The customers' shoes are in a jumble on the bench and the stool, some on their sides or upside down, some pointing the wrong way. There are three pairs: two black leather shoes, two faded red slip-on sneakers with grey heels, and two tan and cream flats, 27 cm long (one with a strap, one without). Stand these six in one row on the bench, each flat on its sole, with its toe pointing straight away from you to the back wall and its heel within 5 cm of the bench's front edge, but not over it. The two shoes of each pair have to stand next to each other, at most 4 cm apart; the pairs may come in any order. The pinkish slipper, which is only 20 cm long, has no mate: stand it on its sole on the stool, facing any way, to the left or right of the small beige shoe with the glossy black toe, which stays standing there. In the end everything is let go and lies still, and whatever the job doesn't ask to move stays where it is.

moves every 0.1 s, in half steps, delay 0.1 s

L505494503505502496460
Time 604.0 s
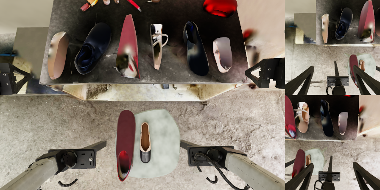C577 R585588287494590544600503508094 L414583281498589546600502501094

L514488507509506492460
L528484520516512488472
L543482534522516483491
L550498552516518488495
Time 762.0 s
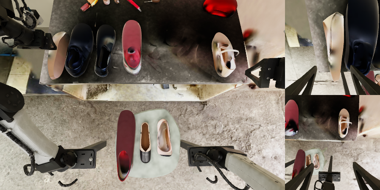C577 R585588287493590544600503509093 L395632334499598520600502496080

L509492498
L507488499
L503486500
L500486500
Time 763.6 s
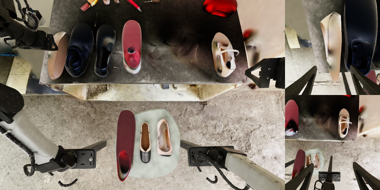C577 R585588287493590544600503509093 L396633334499598520600502493080

L496582520
L497576521
L495560525
L497558521
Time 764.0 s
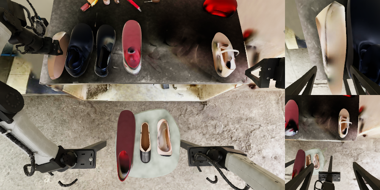C577 R585588287493590544600503509093 L396642335499598521600503493080

L499552514
L501550504
L501546502495500497500
L503548497492500497500
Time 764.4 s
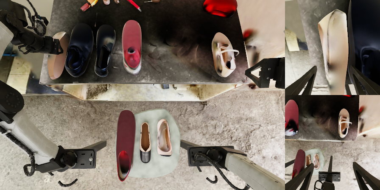C577 R585588287493590544600503509093 L395643338498597526600504493080

L505548496492500497460
L503548495492500497460
L503546495492500497460
L503544495490500498474
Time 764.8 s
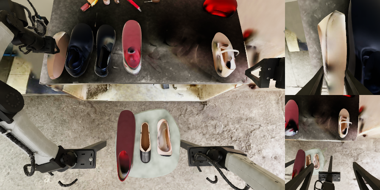C577 R585588287493590544600503509093 L395644338498597526600504493043

L503544495490500498475
L503542495492500497475
L503542495492500497475
L503526495490500498490
L503510495490500498490
L503486495490500498490
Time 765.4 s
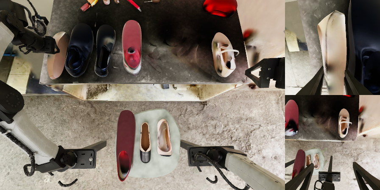C577 R585588287493590544600503509093 L395644338498597526600504493043

L502460493492500497490
L503446495494502505490
L503432495497506515490
L503438495500506518490
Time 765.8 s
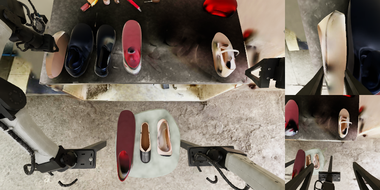C577 R585588287493590544600503509093 L396641338498597523600503493043

L502444493500508521490
L495448494502504517490
L488448495502502514490
L485448497505500512490
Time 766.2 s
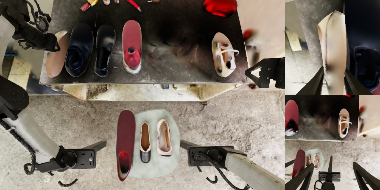C577 R585588287493590544600503509093 L398640338495598521599507489043

L486446499506500510490
L486450499506500510490
L486450499506500510490
L489452499507500508490
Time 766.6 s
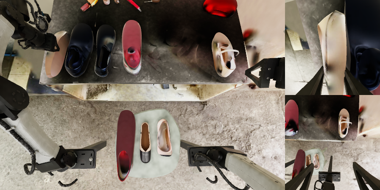C577 R585588287493590544600503509093 L397639338494598521599509489043

L493456501508500506490
L496464498505500503490
L497472500
L498484501
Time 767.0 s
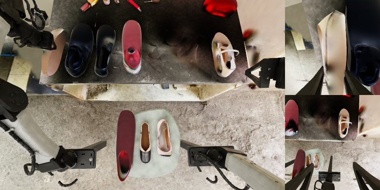C577 R585588287493590544600503509093 L396635338491597523599512489043

hold
L502506499
L500506500
L500506500
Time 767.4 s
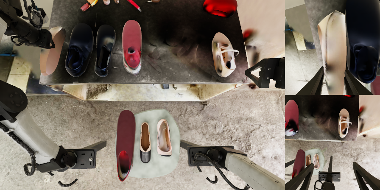C577 R585588287493590544600503509093 L396633338490597524599512489043

L500506500
L501506502
L501506502
L501506502
L500506500
L500506500
L500506500
L501506502
L501506502
L500506500
L507498502501504504490
L511488504502510509490
L524468506506522519490
L538448510509534529490
L557422511514548538490
L570402516520556544490
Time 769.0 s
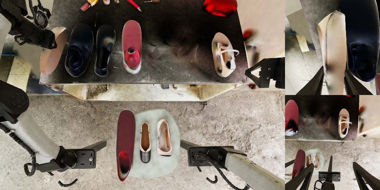C577 R585588287493590544600503509093 L400631338486596524596519478043

L581398517524560543490
L587408518523562541490
L592424515520562535490
L600438514519562531490
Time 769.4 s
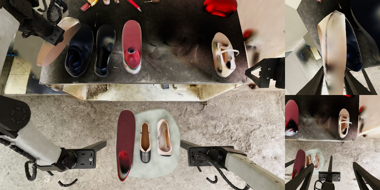C577 R585588287493590544600503509093 L416618338481590538579537451043

L607450511518562527490
L616454508518564521490
L621456509520564517490
L627460509520562511490
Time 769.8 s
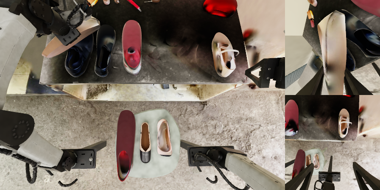C577 R585588287493590544600503509093 L434612337486587547554547430043

L636468507521562506490
L641474505523564502490
L646480501521564497490
L650480500522564494490
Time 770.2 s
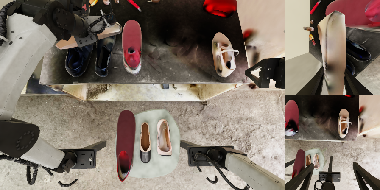C577 R585588287493590544600503509093 L453611336498584554527552419043

L653480500523564490490
L655484498525566489490
L656494494525566486490
L659496494527566485490
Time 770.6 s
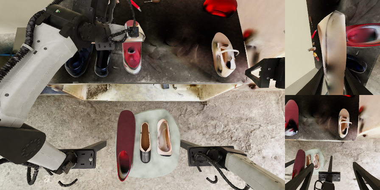C577 R585588287493590544600503509093 L475612334516581556501557418043

L659502494528564484490
L662506495530564482490
L662520492531564481490
L664534491530564479490
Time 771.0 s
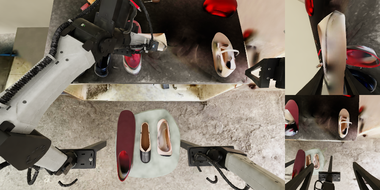C577 R585588287493590544600503509093 L496611330537574556480565427043

L665550489530564479490
L665556486529564478490
L663556481529564475490
L660554478530564471490
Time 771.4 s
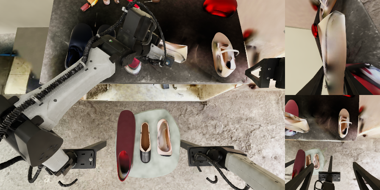C577 R585588287493590544600503509093 L517618327557566549465574443043

L658556472531562468490
L654562467532562467490
L639568465532556467490
L625568464532552467490
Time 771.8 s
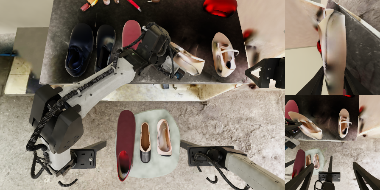C577 R585588287493590544600503509093 L538629323575555537459582461043

L594560474529538469490
L568556481526528472490
L543542489520520477490
L526538493513514481490
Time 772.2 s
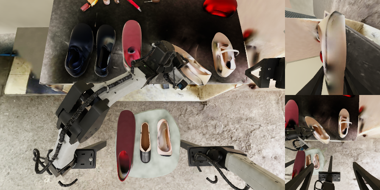C577 R585588287493590544600503509093 L550641320584545529460589476043

L519526494508510485490
L516520491506510489490
L513518491505510490490
L512520490503510492490
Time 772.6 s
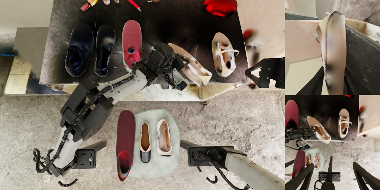C577 R585588287493590544600503509093 L551642320586542529463591480043

L512522490503508492490
L512522490503508492490
L511522491502506493490
L508514493502506493490
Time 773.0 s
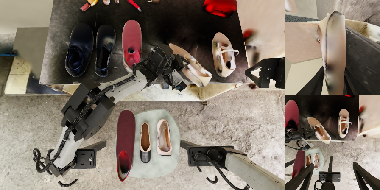C577 R585588287493590544600503509093 L552644319587540528464591481043

L507498496503504495490
L507486499503502495490
L504484502
L501488502
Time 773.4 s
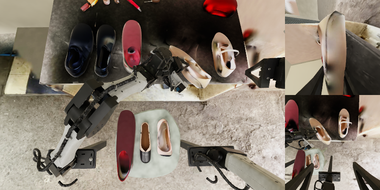C577 R585588287493590544600503509093 L553646319589538526465592482043

L501492502
L500494500
L500494500
L500494500
L500494500
L498494501
L498494501
L498494501
L498496501
L498496501
L498496501
L498496501
L498496501
L499510498
L498526494500500497490
L496534493
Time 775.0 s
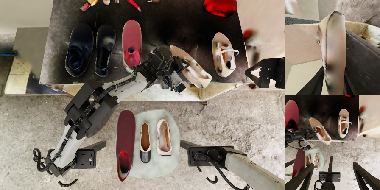C577 R585588287493590544600503509093 L553646319589538526466592482043

L498542491500500494490
L500532494
L503526497
L503528497
